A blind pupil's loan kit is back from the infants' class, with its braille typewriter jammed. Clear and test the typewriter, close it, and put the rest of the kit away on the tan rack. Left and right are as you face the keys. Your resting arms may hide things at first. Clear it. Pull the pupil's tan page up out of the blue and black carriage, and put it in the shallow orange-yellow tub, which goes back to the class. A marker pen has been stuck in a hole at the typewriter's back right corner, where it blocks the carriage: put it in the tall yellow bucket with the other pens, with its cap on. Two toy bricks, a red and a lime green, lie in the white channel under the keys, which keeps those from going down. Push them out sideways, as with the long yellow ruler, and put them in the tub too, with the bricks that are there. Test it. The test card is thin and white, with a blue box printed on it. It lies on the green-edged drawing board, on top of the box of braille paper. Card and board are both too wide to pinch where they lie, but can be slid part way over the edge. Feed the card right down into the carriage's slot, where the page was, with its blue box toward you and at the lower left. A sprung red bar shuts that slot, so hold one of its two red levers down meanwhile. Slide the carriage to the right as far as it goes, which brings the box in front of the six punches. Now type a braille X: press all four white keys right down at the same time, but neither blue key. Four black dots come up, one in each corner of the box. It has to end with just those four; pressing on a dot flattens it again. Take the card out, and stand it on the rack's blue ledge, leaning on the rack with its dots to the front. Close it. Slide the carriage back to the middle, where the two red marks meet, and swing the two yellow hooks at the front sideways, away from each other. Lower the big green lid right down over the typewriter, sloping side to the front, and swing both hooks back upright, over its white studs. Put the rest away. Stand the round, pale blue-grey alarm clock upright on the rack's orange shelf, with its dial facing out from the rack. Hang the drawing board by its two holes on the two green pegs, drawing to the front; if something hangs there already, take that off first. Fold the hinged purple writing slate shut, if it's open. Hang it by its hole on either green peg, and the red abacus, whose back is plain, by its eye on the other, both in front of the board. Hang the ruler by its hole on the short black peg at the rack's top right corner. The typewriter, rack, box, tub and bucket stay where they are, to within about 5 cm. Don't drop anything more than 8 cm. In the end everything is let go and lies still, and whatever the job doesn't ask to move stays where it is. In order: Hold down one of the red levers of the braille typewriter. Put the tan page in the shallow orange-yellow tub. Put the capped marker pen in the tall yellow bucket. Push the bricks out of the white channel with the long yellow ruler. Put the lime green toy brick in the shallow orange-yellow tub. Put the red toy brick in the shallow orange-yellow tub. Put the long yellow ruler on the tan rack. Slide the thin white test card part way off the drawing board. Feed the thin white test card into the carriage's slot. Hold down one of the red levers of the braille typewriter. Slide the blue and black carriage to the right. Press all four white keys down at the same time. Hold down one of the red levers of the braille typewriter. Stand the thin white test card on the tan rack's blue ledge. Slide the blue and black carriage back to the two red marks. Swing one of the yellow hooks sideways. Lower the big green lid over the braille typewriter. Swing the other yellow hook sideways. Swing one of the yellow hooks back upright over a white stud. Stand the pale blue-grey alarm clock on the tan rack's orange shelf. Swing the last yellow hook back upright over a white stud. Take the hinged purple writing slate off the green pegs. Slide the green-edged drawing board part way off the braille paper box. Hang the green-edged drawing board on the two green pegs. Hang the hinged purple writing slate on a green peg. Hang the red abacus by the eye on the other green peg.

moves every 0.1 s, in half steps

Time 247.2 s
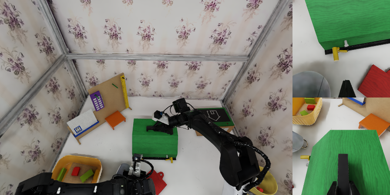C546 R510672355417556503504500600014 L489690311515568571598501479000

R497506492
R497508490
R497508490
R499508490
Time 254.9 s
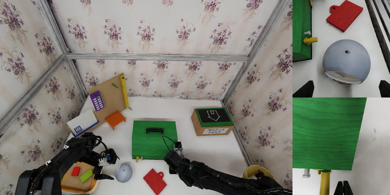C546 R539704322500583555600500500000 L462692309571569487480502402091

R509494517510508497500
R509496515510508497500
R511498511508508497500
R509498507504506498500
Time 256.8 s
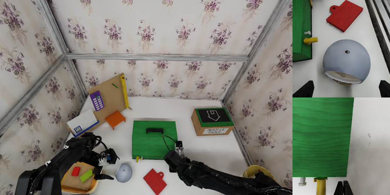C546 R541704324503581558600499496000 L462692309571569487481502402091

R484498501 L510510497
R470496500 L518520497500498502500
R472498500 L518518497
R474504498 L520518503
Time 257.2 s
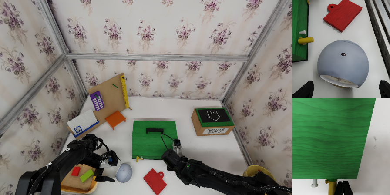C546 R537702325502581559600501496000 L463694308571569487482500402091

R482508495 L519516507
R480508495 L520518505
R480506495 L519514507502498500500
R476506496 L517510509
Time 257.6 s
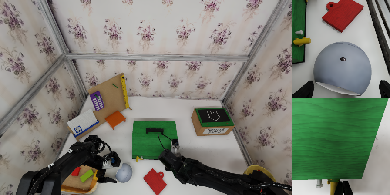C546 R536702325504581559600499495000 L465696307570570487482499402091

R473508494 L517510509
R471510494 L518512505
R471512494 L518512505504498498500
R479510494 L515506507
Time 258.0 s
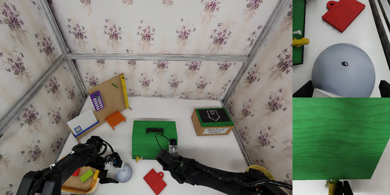C546 R532701326504580559600499494000 L467698307570570487483499401091

R485512493 L511502507
R491512491 L509498507
R493512490 L508498505
R493512492 L508498503
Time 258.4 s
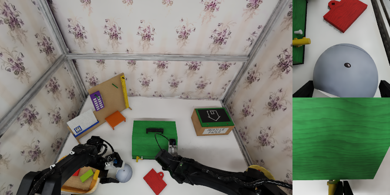C546 R532701326503580559600500494000 L467699308570570488484499401091

R493512492 L508498503
R495510492 L506498504
R496508494 L504498502
R498504498
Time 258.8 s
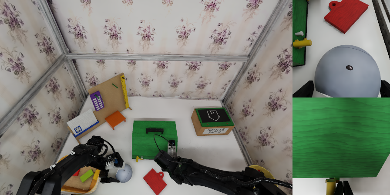C546 R531702325504581559600499495000 L468699308570570489484501401091

hold
hold
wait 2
L502498500500500498495
L500498500500500498495
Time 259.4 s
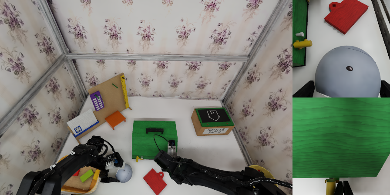C546 R531702325504581559600499495000 L468699308571570489484501401088

L500500500500500500491
L500500500500500500491
L500500500500500500491
L500500500500500500495
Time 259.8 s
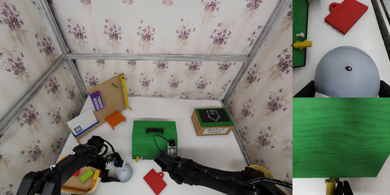C546 R531702325504581559600499495000 L468698308571570489484501401085

L500500500500500500495
L500500500500500500495
L500476500500500500506
L500450500
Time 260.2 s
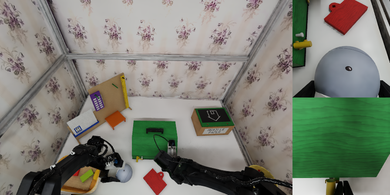C546 R531702325504581559600499495000 L468698308571570489484500401085

L495422510498488504500
L490404523497476508500
L471416538484440523500
L451436548469410536500
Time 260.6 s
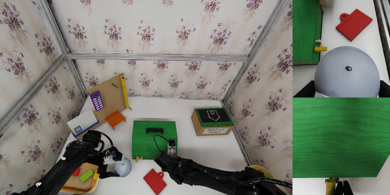C546 R531703325504581559600499495000 L468686311570571496492502400085

L430452559459384547500
L417458570460368551500
R504476494 L410452579468358551500
R511452489 L404446581476352552500
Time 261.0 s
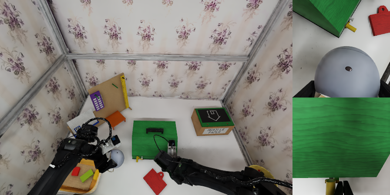C546 R531702324504581558600499495000 L458678320545588516554487417085

R503430486500496504500 L414436591491360543500
R497412484 L425428602505368536500
R453422489500492498500 L438432611514376527500
R417444488495490492500 L448434616522380522500
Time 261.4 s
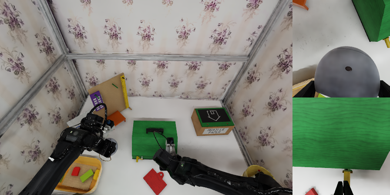C546 R526693323496580559600505499000 L451671330519594528589495454085

R389476490493490482500 L457442618529382518500
R383498493492492477500 L461448619535384517500
R383514493492496477500 L464458615537386517500
R383514495497500480500 L466464615541386517500
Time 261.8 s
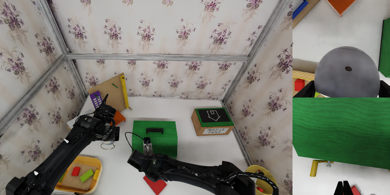C546 R497693322492584554599502510000 L449668345492593535600506508085

R374506509504502494500 L473466620547390517500
R367496524508502505500 L475468626551392516500
R422512532508504503500 L481476628556400520500
R470532534508506497500 L483484626558406522500
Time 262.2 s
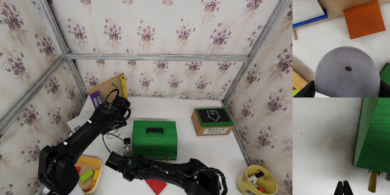C546 R474696323486583555599508513000 L451670360472589537587507548085

R522546524503508488500 L482498610554414526500
R538550519501508482500 L481508596550422530500
R541534517503508482500 L493518601546440529500
R539518517503508486500 L508524612540458527500
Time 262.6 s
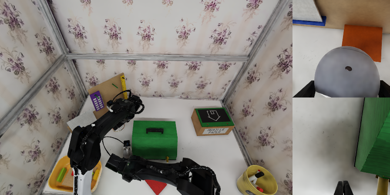C546 R474704324489584554599505513000 L455680377452580535563504578085

R533504518505506488500 L504514612536476523500
R531498518505506490500 L492504605532486520500
R531496518505506490500 L462486579526490520500
R533496518505506488500 L443476566524490520500
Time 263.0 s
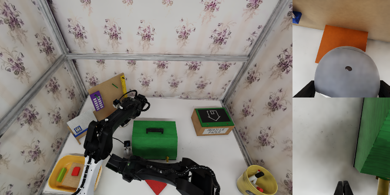C546 R475704324489584554599505513000 L459688389450578537559499581085

R531496516505506488500 L424474552520488523500
R525494512503504490500 L417476542516486525500
R519494507503502492500 L436476531512490525500
R510494501 L454478524512494523500
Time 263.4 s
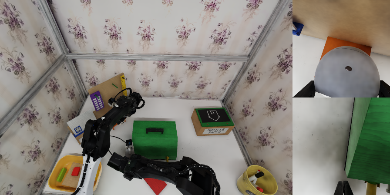C546 R478704326494583555599500510000 L452688392448577537555497584085

R504494502 L467476520512496523500
R500494500 L469476518512496523500
R498494500 L469476516510496523500
R496494498 L469476516510496523500
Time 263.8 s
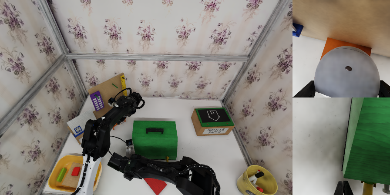C546 R479704326495583555599499510000 L451688393447577537555498584085

R496494498 L469476516510496521500
R496494498 L473474516511496517500
R496494500 L477476512509496515500
R496494500 L483478509509496511500
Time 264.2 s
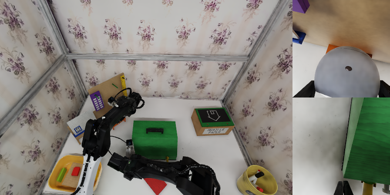C546 R479704326495583555599499510000 L449686394442572538554499584085

R496494500 L488484507507498508500
R496494500 L494492502
R496494500
R496494500
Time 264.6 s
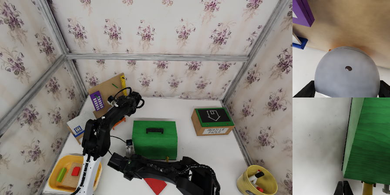C546 R479704326495583555599499510000 L448685395440569540554499584085

R496496500
R496496500
R496496500
R496496500
R496496500
R496496500
R496496500
R496496500
R496496500
R496496500
R496496500
R498498500
hold
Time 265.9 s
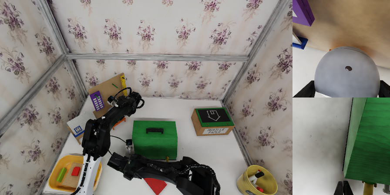C546 R478704326495583556599499510000 L448685395440569539554499584085

hold
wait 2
R510500499 L496508502
R522498498 L492516505
R534500497 L492520507
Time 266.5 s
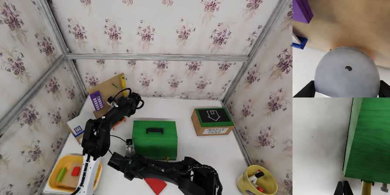C546 R479702326493582556599501511000 L446687395439569539554500584085

R542506497 L496518506
R534514499 L502510506
R530516502 L506504506
R528518502 L506504504
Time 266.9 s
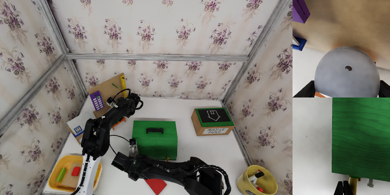C546 R483701326493582557599501511000 L446688395439569539554500584085

R530516500 L506504504
R526514500 L506504502
R530518500496502496500 L506504502
R532520500496502494500 L506504502
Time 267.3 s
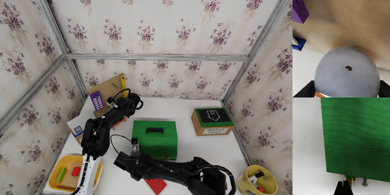C546 R485700326492581557599502511000 L446688396439569539554500584085

R534522497496502494500 L506504502
R532524498493502492500 L506504502
R526524498493500492500 L506504502
R520524497494500494500 L506504502
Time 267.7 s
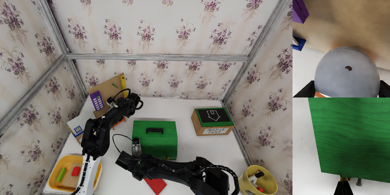C546 R486700326492581557599502510000 L446688396439569539554500584085

R520526495494500494500 L506504500
R518524495494500494500 L506504502
R516524495494500494500 L504504500
R516524495494500494500 L504504500
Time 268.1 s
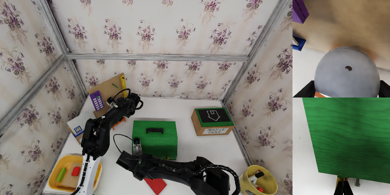C546 R487700326492582557599502510000 L446688396439569539554499584085

R514522495496500494500 L504504500
R512520495496500494500 L504504500
R512520495495500492500 L504504500
R512520495495500492500 L504504500
R512520495495500492500 L504504500
R512520495495500492500 L502504502
R512518495495500492500 L502504502
R512518495495500492500 L502504502
R512518495495500492500 L504504502
R512518495495500492500 L502504500
R512518495495500492500 L502504500
R512518495495500492500
R512518495495500492500
R512518495495500492500
R512518495495500492500
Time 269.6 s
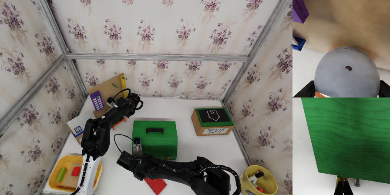C546 R487700326492582557599503510000 L446688396439569540554499584085

R506502494495500492500 L502502500500500498514
R499486492495500492500 L504500498498500500507
R477488492493508492500 L502498498498500502505
R446484498496516498500 L491492493499498508500
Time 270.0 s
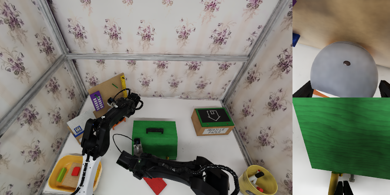C546 R488700325497584554600497509000 L448690396443572540554496584091

R430496503500520504500 L485490489497498510500
R436512501503520508500 L483490485495496512500
R438524499507514516500 L482486471491494515500
R438536497507508520500 L481480457487492519500
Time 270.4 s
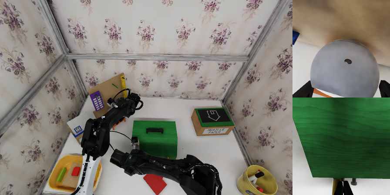C546 R488701327509585552599489501000 L448690396444572540554495584091

R435534495506502524500 L507450489503500516500
R431528493504500526500 L534420528521510514500
R431524493502500526500 L544362559549524518500
R431524493502500526500 L539322567568532527500
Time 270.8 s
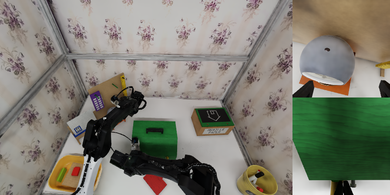C546 R488702327511584554599488499000 L456684399448569551560487579091

R431524493502498526500 L494286525574534547484
R431524493502498526500 L459246489583532560484
R431524493502498526500 L408266449571514571492
R431524493502498526500 L380296429562498578500
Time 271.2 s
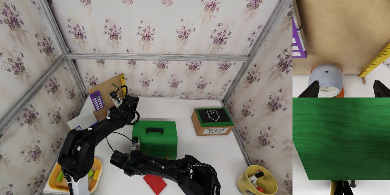C546 R488702327511584554599488499000 L453661395452539579580482557076

R431524493502498526500 L373368437540482573500
R431524493502498526500 L374426451521470565500
R431524493502498526500 L404458473509468545500
R431524493502498526500 L428476479504472532500
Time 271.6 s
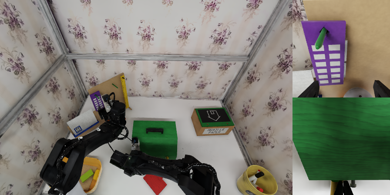C546 R488702327511584554599488499000 L439655389443517580581498558076

R431524493502498526500 L453472483505476520500
R431524493502498526500 L465478487503480514500
R431524493502498526500 L471484488501482510500
R431524493502498526500 L473490488499482508500
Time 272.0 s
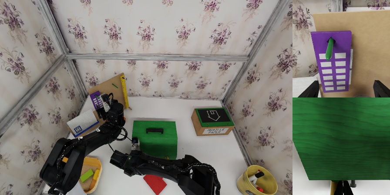C546 R488702327511584554599488499000 L436652389440511579580501560076

R431524493502498526500 L473494488498482506500
R431524493502498526500 L473496488498482506500
R431524493502498526500 L477496490498486504500
R431524493502498526500 L483496493498488504500
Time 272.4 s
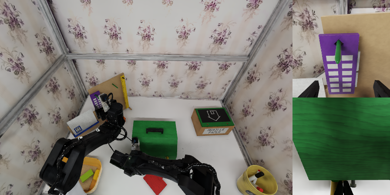C546 R488702327511584554599488499000 L434651388436510576577503564076

R431524493502498526500 L492498497498494502500
R431524493502498526500
R431524493502498526500
R431524493502498526500
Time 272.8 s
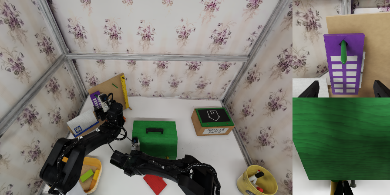C546 R488702327511584554599488499000 L433651387434510574575504566076

R431524493502498526500
R431524493502498526500
R431524493502498526500
R431524493502498526500
R431524493502498526500
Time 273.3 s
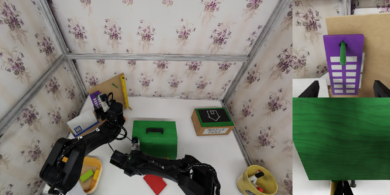C546 R488702327511584554599488499000 L433651387434510574575504566076

R431524493502498526500
R431524493502498526500
R445512494502498526500
R461500493502498526500
R475486492502498526500
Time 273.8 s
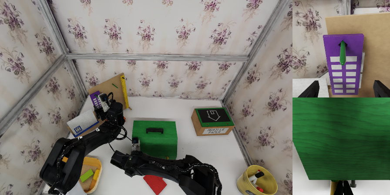C546 R489702327509584554600491499000 L433651387434510574575504566076

R489472491500498524500
R483448489499498518500
R475422494503498516500
R450416504509500515500
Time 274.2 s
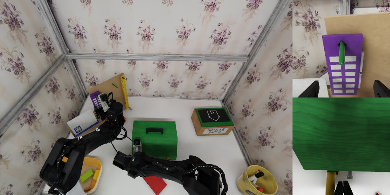C546 R489702324506586550600493500000 L433651387434510575575504566076

R430420505511500517500
R428438503511500515500
R438470501507502510500
R462514495
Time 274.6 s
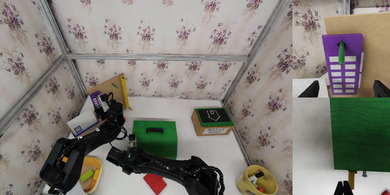C546 R482693326500585553600500500000 L433651387434510575575504566076

R476534496
R482540497506502504500
R480544499508502505500
R474544504509502507500
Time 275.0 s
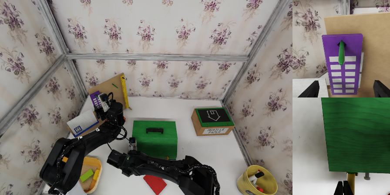C546 R483701325504586551600496500000 L433651387434510575575504566076

R470538506509502509500
R470520506509502511500
R472506504509502511500
R474496504509502509500
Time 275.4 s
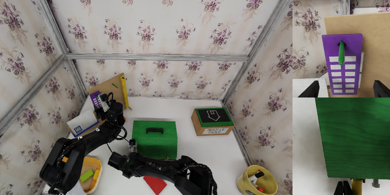C546 R482706325503586551600496500000 L433651387434510575575504566076

R474494502509502509500
R476494504509502507500
R476494504509502507500
R478494502508502505500
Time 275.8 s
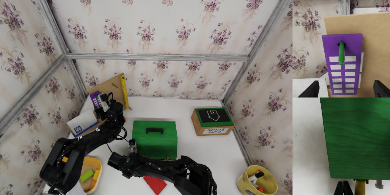C546 R481706325502586552600498499000 L433651387434510575575504566076

R482492503506500506500
R486488505506500504500
R493484511506502504500
R497486508
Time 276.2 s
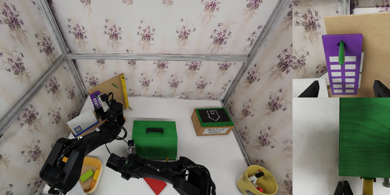C546 R479706325500585553600500499000 L433651387434510575575504566076

R500492506
R502496502
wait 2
R510502499 L494500504
R520506497 L489500511
